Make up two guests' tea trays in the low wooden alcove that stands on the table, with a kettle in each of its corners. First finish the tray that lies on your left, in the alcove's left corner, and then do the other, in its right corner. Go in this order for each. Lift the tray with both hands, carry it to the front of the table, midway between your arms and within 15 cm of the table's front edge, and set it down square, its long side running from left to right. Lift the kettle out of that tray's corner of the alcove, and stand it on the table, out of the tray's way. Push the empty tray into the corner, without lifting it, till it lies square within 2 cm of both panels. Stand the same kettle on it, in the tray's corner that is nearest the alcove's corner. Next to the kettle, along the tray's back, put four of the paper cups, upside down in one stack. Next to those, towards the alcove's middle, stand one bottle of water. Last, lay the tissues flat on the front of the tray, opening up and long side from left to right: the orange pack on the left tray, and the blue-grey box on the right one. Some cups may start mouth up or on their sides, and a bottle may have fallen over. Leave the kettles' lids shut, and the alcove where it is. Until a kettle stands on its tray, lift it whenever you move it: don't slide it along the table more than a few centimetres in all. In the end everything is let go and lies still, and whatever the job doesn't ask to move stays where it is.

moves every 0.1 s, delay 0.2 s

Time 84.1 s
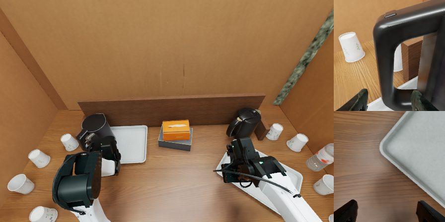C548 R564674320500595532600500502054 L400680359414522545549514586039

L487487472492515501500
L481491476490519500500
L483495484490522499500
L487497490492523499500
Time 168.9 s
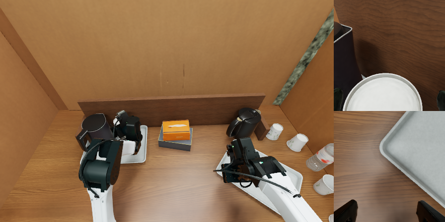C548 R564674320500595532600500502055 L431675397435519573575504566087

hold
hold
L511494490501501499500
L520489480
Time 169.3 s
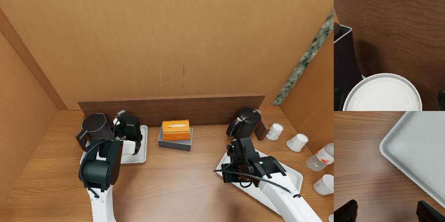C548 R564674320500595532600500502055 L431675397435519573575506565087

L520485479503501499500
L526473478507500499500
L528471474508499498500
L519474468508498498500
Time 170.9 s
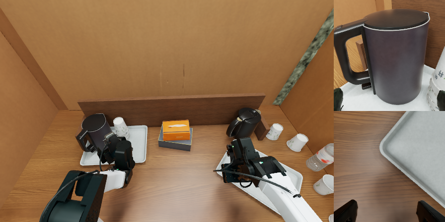C548 R564674320500595532600500502055 L424672359432521570573506568087

L481492470504502499500
L482494471503503499500
L482494471502503499500
L482495472502504499500
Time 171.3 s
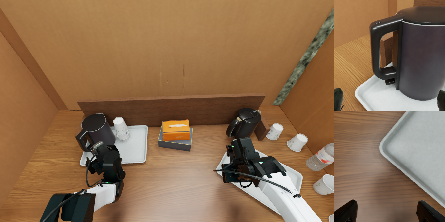C548 R564674320500595532600500502055 L414672346431522569571505570087

L483496473502504499500
L484497474502505499500
L486496475502505499500
L487496477502505500500
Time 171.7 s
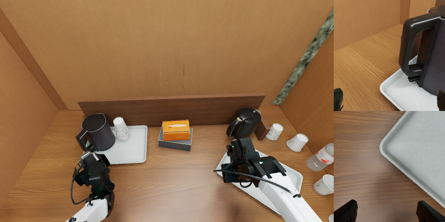C548 R564674320500595532600500502055 L405672334429523567569504572087

L489495481503506500500
L490496483502506500500
L492497485502507500500
L493496486502507500500
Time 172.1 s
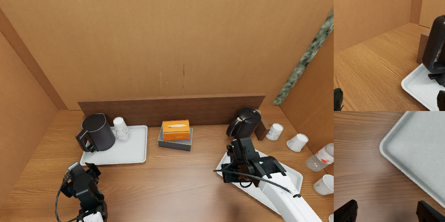C548 R564674320500595532600500502055 L399673325428523566568504573087

L494495488502507501500
L494493489503507501500
L494493490503507501500
L495495490502507501500
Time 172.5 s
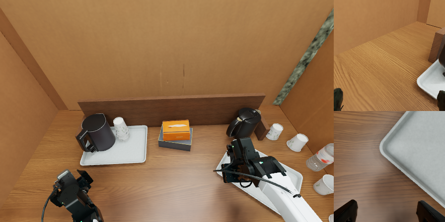C548 R564674320500595532600500502055 L392672317428523565567503574087

L496497490501508501500
L496498490501508501500
L495498490501508500500
L493498492501508499500
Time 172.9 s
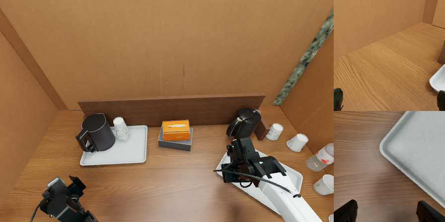C548 R564674320500595532600500502055 L387672310427524565567502574087

L490493492501508501500
L487485492502508503500
L485477491503507506500
L485476490503507507500
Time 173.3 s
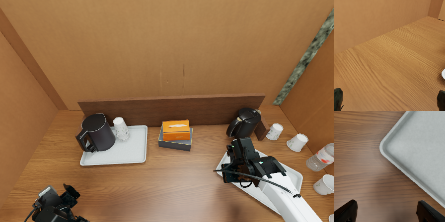C548 R564674320500595532600500502055 L382676303429528564567499575087

L485480487503507506500
L484482485502507506500
L481482482502508506500
L480482480501508506500
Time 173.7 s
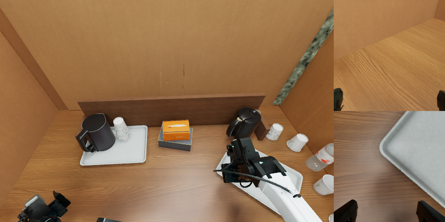C548 R564674320500595532600500502055 L377674296428527564566499575087

L479483478501508506500
L479484477501508505500
L479486476501507505500
L478485475500507506500
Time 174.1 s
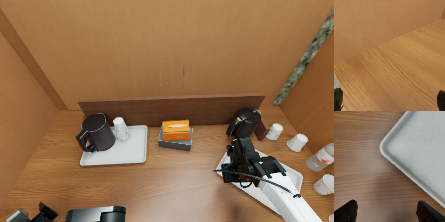C548 R564674320500595532600500502055 L369674286428528564566496575087

L477485475500507506500
L477486474500506506500
L476486474500506506500
L476486473499505506500
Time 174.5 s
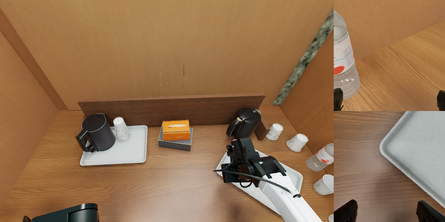C548 R564674320500595532600500502055 L360674274429528565566494575087

L474486473499505507500
L473486472499505507500
L472489474499504506500
L473489478499504506500
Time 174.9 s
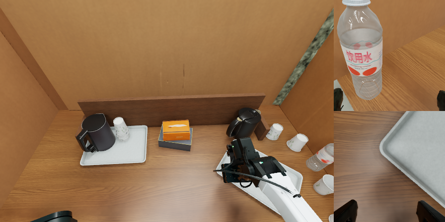C548 R564674320500595532600500502055 L352674264429528565566494575087

L481489487499504506500
L484491500500504505500
L486493510500504504500
L485494514500504503500
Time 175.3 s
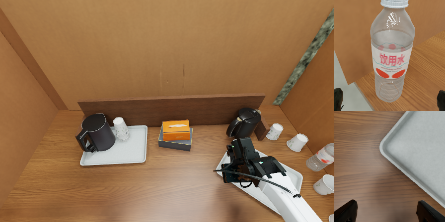C548 R564674320500595532600500502055 L344675257429528565567496574087

L485494515501503502500
L485493513501502502500
L486494511
L487494510
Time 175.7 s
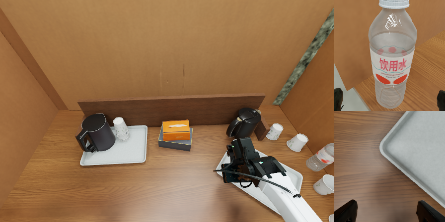C548 R564674320500595532600500502055 L341675260430526566568497573087

L487494510
L487493510
L488493509
L490493507
